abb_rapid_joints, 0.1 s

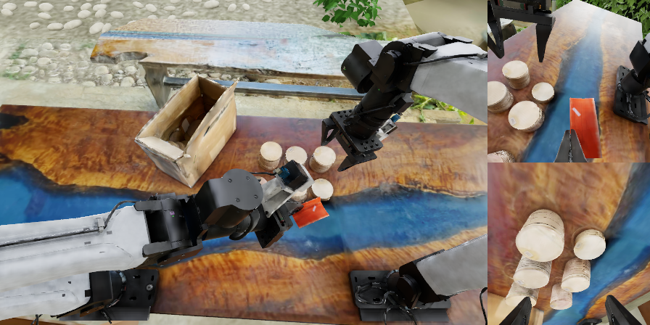R joints 18 98 79 -73 -13 87, 272 -182 115, -12 20 -97, -93 -36 4, 71. L joints -69 79 38 13 5 -10, 138 -75 150, 25 -85 -46, -91 -36 18, 1. Camera 12 27 580, 46 0 -89, 0 -100 1
T_ROB_R: MoveAbsJ [18.0,98.5,79.3,-73.5,-12.8,87.0], vmax, fine, tool0;
T_ROB_R: g_MoveTo 71.5;
T_ROB_L: MoveAbsJ [-68.6,79.3,38.2,13.2,5.0,-9.5], vmax, fine, tool0;
T_ROB_L: g_MoveTo 1.1;

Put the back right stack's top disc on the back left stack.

T_ROB_R: MoveAbsJ [16.3,102.0,79.4,-68.8,-10.0,84.5], vmax, fine, tool0;
T_ROB_R: g_MoveTo 72.2;
T_ROB_L: g_MoveTo 0.0;
